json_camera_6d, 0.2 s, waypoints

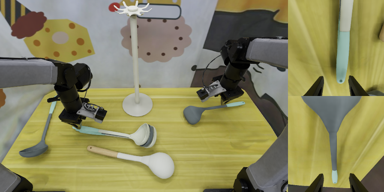R 314 11 614, 9 59 80, -28 -76 59, 44. L -249 103 586, -4 70 71, -17 70 -70, 44. Camera 552, 0 -67 -75
{"right": {"position": [0.314, 0.011, 0.614], "rotation": [-0.957, 0.276, -0.094, -0.276, -0.756, 0.594], "gripper": 0.044}, "left": {"position": [-0.249, 0.103, 0.586], "rotation": [0.985, 0.145, -0.094, -0.169, 0.696, -0.698], "gripper": 0.044}}

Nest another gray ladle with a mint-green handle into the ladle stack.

{"right": {"position": [0.311, 0.021, 0.611], "rotation": [-0.957, 0.260, -0.129, -0.283, -0.731, 0.621], "gripper": 0.044}, "left": {"position": [-0.252, 0.079, 0.548], "rotation": [0.986, 0.140, -0.087, -0.159, 0.679, -0.717], "gripper": 0.044}}
